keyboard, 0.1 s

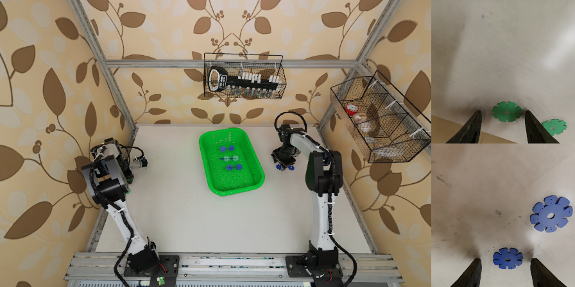R 334 866 566, 0 100 1, 48 1 -88, 54. L -439 868 491, -1 100 1, 47 1 -88, 50. Camera 882, 0 77 64, 100 0 0

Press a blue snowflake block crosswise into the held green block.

-
